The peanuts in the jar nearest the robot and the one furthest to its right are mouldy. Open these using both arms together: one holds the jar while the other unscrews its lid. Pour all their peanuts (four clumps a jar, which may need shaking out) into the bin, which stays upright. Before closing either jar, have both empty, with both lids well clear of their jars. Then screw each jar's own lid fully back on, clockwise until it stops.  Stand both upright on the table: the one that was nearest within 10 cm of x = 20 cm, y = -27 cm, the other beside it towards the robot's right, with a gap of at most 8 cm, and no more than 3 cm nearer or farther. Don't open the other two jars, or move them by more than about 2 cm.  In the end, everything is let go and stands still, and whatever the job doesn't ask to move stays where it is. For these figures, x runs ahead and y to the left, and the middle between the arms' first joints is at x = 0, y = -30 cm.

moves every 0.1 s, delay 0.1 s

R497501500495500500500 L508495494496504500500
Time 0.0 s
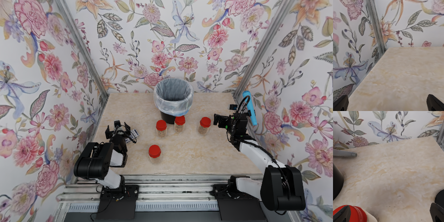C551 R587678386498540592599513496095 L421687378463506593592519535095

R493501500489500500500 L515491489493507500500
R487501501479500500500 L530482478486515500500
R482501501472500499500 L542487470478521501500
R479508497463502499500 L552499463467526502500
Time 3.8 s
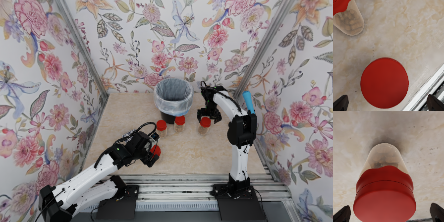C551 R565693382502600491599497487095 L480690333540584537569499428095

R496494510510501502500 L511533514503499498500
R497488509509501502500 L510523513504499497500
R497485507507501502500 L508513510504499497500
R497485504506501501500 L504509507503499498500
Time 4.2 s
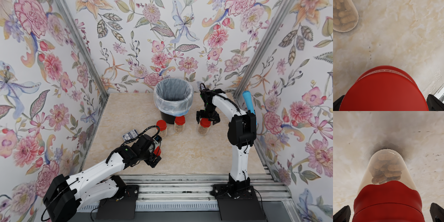C551 R565697383501600494599498487095 L482700336540584537570499428095

R498485503505501501500 L501507503
R498485503505501501500 L499508502
R498487503505501501500 L497509500
R499490503504501501500 L496510499
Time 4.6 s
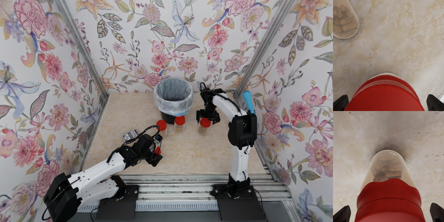C551 R564695384500600496599499487095 L484700337542582539569499428095

R499495502 L497509499
R499499502 L498505500
hold
hold
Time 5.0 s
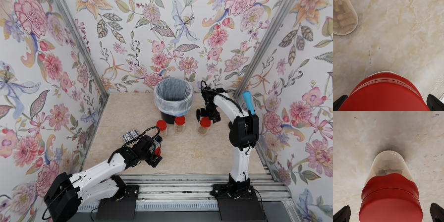C551 R564693384500600499599500486095 L483702337541583539570499428095

hold
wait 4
R500502500
R500502500499499500460 L500500499499500500460
R500502500499499500460 L500500499499500500460
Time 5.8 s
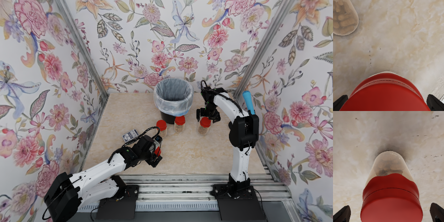C551 R564693384499600500599500486086 L483702337541582539570499429086

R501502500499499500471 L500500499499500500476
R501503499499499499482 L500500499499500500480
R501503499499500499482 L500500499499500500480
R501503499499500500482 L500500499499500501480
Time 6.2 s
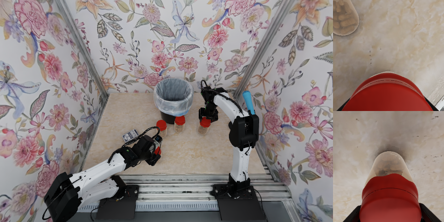C551 R564693384499600500599501486066 L483702337541582539570499429072

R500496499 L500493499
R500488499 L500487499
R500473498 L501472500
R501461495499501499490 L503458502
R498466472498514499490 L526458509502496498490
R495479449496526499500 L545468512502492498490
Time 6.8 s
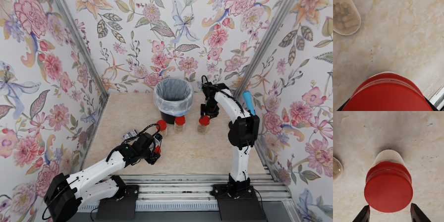C551 R563684387498600504599502485049 L484696337539584538571499429072

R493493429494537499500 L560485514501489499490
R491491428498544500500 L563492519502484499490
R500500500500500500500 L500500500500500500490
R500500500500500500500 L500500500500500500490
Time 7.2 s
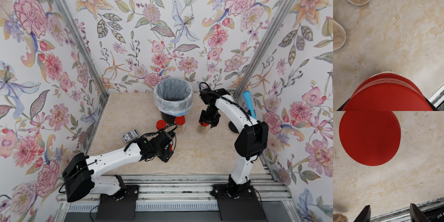C551 R560682367500600496592498461048 L500695337533587536573500432072

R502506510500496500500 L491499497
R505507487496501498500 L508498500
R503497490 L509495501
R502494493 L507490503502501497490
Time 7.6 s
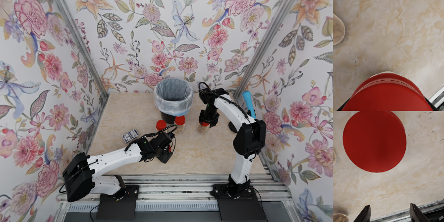C551 R560684370500600496593498462048 L497697336531589534574500432072

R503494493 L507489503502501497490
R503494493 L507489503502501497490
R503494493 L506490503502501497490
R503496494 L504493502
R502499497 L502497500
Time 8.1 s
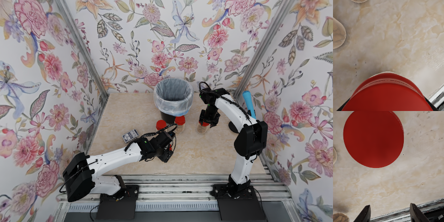C551 R560682369500600497593499462048 L498696337532588535573500432072

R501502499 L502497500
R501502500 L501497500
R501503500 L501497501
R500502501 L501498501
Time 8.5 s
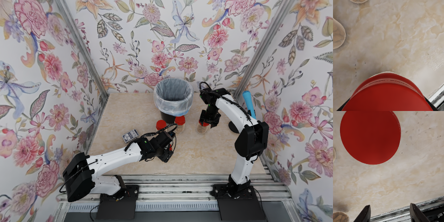C551 R560682368500600496592499462048 L498695337533588535573500432072

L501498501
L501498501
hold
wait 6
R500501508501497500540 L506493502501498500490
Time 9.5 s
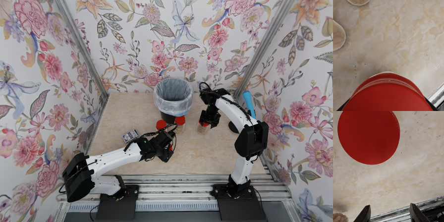C551 R560682368501600496592498462048 L499695337534587535573500432072

R501501515501494501540 L513487505501496499490
R502501528502489501529 L528482510502493498490
R504502537502484501508 L536486515502489499490
R507503543502481501500 L543497518502485500490
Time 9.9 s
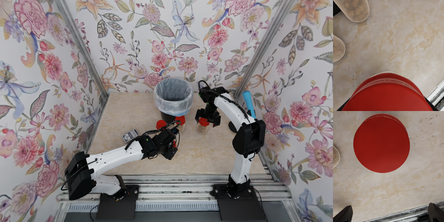C551 R559682374500600498594499467092 L507687339538584539573498432072

R509504544501479501500 L545505520502482500490
R508516528500483500500 L539516520503482499490
R506529513499487500500 L534523520503483499490
R505531500498492499500 L518528515503486499490
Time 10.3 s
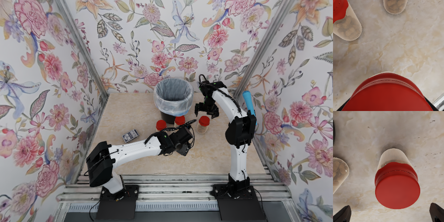C551 R560685387499600501598501482094 L523687344535582544580497440072

R503526502500495500500 L508529511502490500490
R502511507503497501500 L500526507502493500490
R502504507503498502500 L496527505501495501490
R502500505503498501500 L494530503500496503490
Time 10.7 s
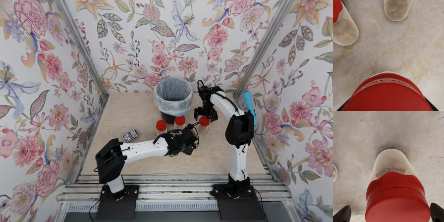C551 R561693386500600498599499486094 L528692347535580548584495446072

R503500502 L493529502500496504490
R503500501 L493524502500496504490
R503499500 L492521502500496504490
R503498500 L492519501500496504490
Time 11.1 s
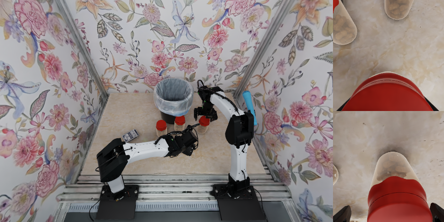C551 R561694387500600499599500487094 L528695347536580549584495446072

R503497500 L491519501500497505490
R501497500 L490520500499497506490
R500495500 L490520500499497506490
R499495500 L491518499499497505490
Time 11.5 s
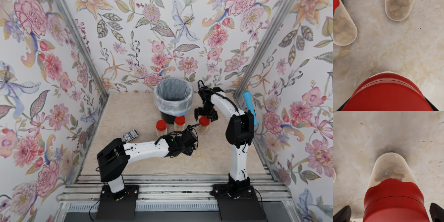C551 R562695387500600499599500487094 L528696347535580549585495447072

R499496500 L493511499499498504490
R499498500 L497503500
hold
hold
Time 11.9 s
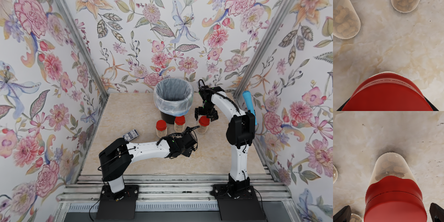C551 R562693387500600500599500487094 L526700347531581550586498449072

hold
hold
hold
hold
R499500500499500501460 L502498500
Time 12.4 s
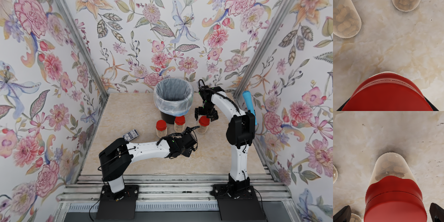C551 R562693387500600500599500487094 L526700347530582549586499449072

R499500500499500501460 L502498501
R499500500500500501472 L502498501
R499500500500500501482 L502498500
R499501500500500501482 L502499500
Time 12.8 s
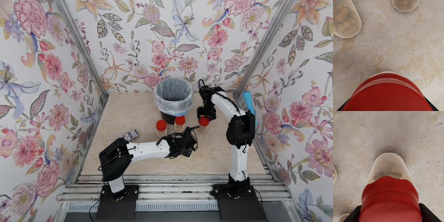C551 R562693387500600500599500487066 L526700347530582549586499449072

R499500500500500501482
R499494500
R499487500
R501472499500501500490 L496499493504501497523
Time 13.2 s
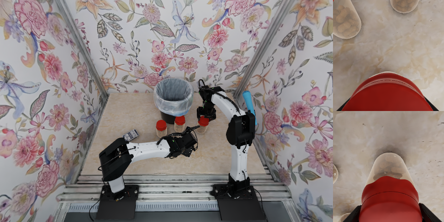C551 R561693387499600500599501487066 L526700347530582549586499449072

R501461497 L492499485507501495523
R500469474498514498490 L484498473513501492518
R498485449495527498490 L478493466517501489500
R497501428492538498490 L482489462524500483500
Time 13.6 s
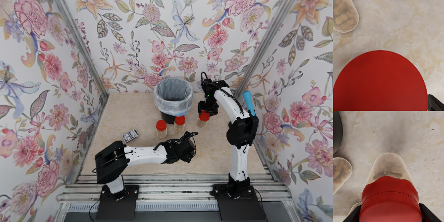C551 R561682386497600504598503482066 L523702340534578553584500446094

R492497427497543499490 L487488463529498479500
R490494436503547499490 L516492476532495477500
R491497440504549499490 L542495492534491475500
R492508447503547499490 L563495506535488472500
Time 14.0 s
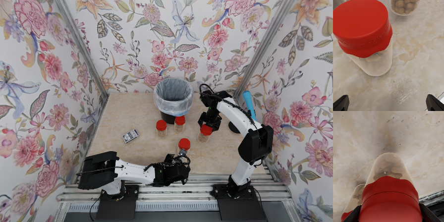C551 R559681361499600498585500448066 L522704325547557568581504441094

R493517452502545499490 L567494510535487472500
R496526472502533499490 L565483519532486471500
R497530489502522499490 L561475525530486471500
R498526503503513499490 L542474526523487477500
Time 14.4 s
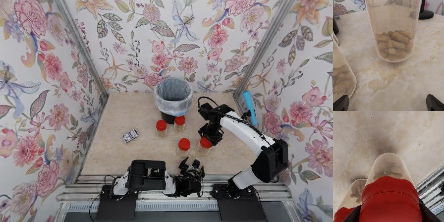C551 R556686345499600498562499422066 L545712327548523585586507450094

R498522506503508499490 L525479523518488484500
R499516506503505499490 L505481518511491490500
R501514504502503499490 L498486512507494494500
R502510502 L493493506504497499500
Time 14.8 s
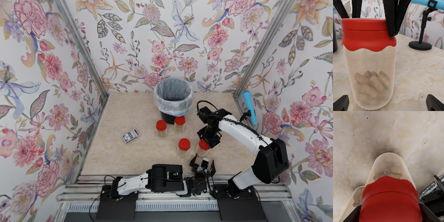C551 R556691346498600500556501417066 L556708332541500591591498459094

R502507501 L494498504
R502504500 L495503504
R502504500 L496504503
R503504499499501497490 L497505503
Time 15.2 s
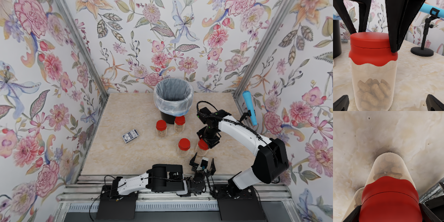C551 R555693346497600501555502417066 L555705333539497592592497461094

R503503500 L497505503
R503502500 L498504502
R502502500 L498504500
R502502499 L499503499
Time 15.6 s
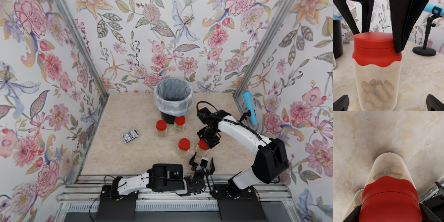C551 R556693346498600501554502416066 L554706334539497592592499461094

R501501499 L500502499
hold
hold
hold
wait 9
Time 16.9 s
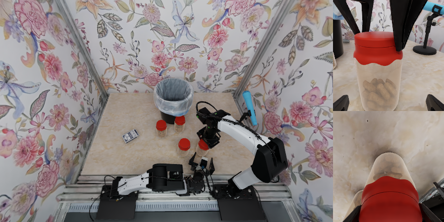C551 R556693346499600500555501416066 L554706334539498592592499461094

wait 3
L497508509
L495515518
L499517531499500501500
L505512541498499501500
L510502537
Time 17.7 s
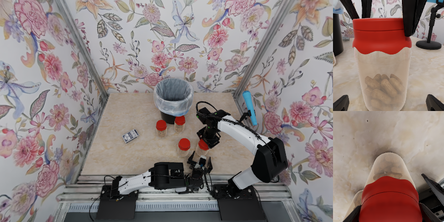C551 R556693346499600500555501416066 L553712339539500592592503461094

L515496529498501498500
L513497514
L509499505
L506498502
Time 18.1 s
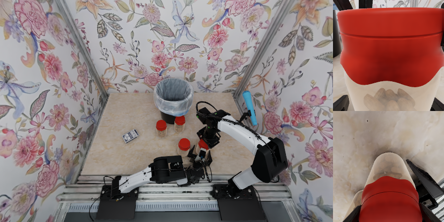C551 R556693346499600500555501416066 L555713348538501592592503462094

L505497502
L504496502
L504495503
L503496502
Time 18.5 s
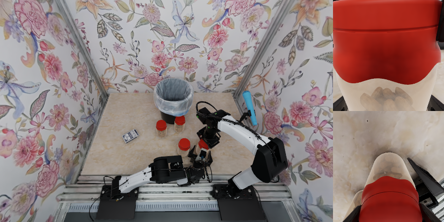C551 R556693346499600500555501416066 L556713348539502592592503461094

L501497502
L499499502
hold
hold
hold
